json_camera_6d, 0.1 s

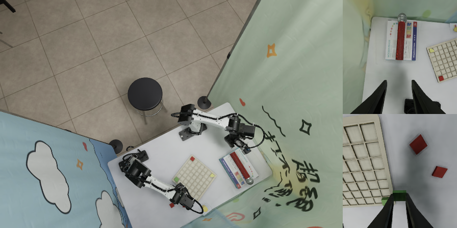R 46 491 1222, 8 29 95, -71 69 -15, 24. L 379 183 1151, 25 62 75, -85 51 -14, 50. Camera 1358, 0 -25 -97
{"right": {"position": [0.046, 0.491, 1.222], "rotation": [0.702, 0.662, -0.262, -0.707, 0.690, -0.152], "gripper": 0.024}, "left": {"position": [0.379, 0.183, 1.151], "rotation": [0.470, 0.598, -0.649, -0.848, 0.510, -0.144], "gripper": 0.050}}

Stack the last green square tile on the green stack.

{"right": {"position": [0.033, 0.446, 1.222], "rotation": [0.746, 0.636, -0.197, -0.665, 0.728, -0.169], "gripper": 0.013}, "left": {"position": [0.379, 0.183, 1.151], "rotation": [0.469, 0.599, -0.649, -0.848, 0.510, -0.143], "gripper": 0.050}}
